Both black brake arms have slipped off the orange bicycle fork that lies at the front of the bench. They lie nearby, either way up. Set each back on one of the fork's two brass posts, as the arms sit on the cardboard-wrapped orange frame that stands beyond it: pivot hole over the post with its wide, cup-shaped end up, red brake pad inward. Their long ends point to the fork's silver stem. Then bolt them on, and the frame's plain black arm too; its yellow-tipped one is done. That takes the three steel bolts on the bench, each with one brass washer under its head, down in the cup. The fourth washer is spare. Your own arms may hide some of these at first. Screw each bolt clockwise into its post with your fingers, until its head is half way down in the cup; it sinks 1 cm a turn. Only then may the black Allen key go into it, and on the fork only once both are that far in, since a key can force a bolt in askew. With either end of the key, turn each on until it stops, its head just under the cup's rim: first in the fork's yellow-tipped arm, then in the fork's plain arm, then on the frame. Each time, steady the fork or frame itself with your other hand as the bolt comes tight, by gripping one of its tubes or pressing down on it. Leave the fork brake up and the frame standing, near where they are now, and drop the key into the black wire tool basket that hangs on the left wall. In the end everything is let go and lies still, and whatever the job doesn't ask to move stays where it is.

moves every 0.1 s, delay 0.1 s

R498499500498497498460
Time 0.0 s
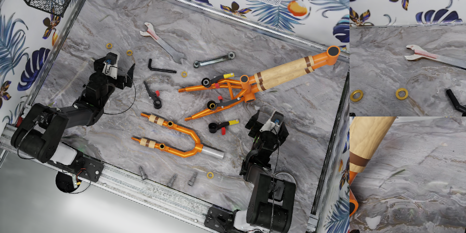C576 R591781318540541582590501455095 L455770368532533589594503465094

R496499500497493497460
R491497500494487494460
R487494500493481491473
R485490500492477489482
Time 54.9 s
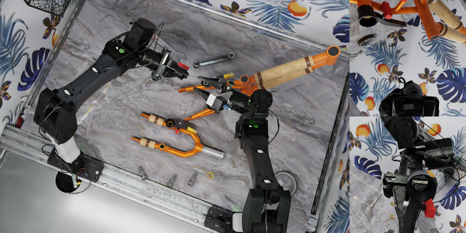C576 R520720329410498543536444574033 L513735341589536473543451576010

R505509511497505501500 L509472495499507488491
R506509511497505501500 L508478495499506489491
R506509511497505501500 L507484495500506490491
R506509511497505501500 L506488494500506491491
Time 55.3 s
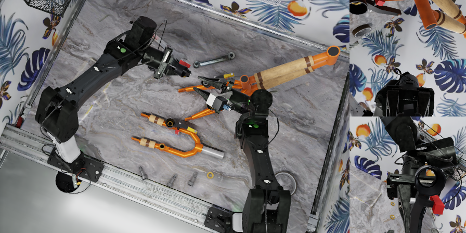C576 R520720329410498543536444574033 L514732341591529469542450576010

R506509511497505501500 L505492493500505493491
R506509511497505501500 L504494493499505494491
R505508510497505501500 L503492493500504495491
R504505507498504501500 L503491493500504495491
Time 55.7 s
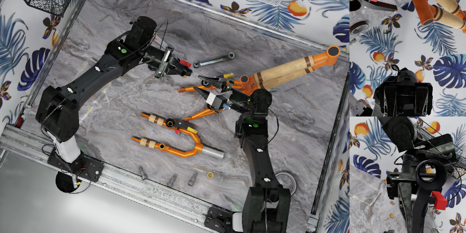C576 R520721330410499544537445575033 L515731341591525468541449576010

R502502503 L502492492500504495491
R502502502 L502492492500504496491
R502502501 L502492492500504496491
R502503501 L502490492500504496491
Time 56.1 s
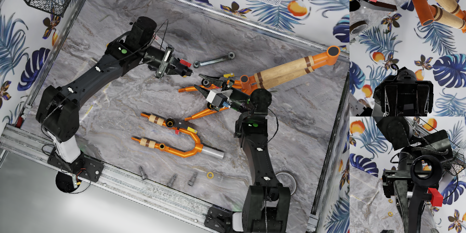C576 R520722332411499546539446574033 L516731341592525468540449576010

R501503501 L502490492500504496491
R501503501 L502490492500504496491
R501503501 L502490492500504496491
R501503501 L502490492500504496491
R501503501 L501491494501504496491
R501503500 L500492496501503497491
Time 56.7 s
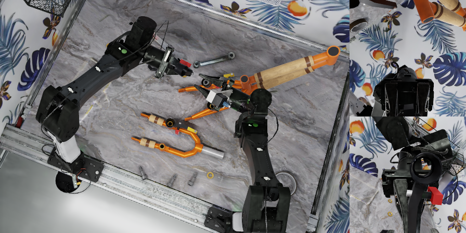C576 R520722332411498546540446574033 L516731341591523467541448576010

R501503500 L500494497
R501503500 L501495499
R500503500 L501496499
R500503499 L501496499
